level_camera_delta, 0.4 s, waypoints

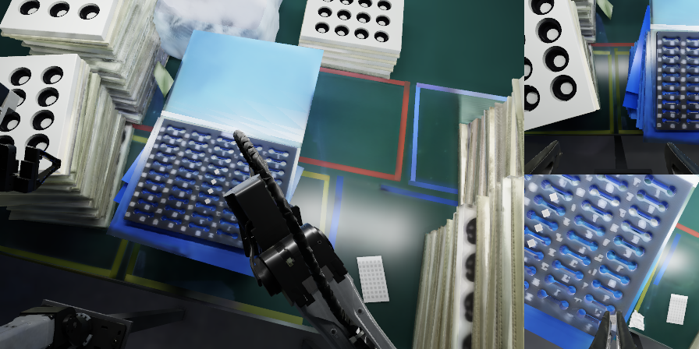R 9 602 138, -8 90 42, 98 -1 22, 7. L -380 488 213, 12 88 45, 97 -2 -23, 93. Camera 943, 0 93 35, 100 0 0

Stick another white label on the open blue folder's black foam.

R393489528509461504495 L500500500
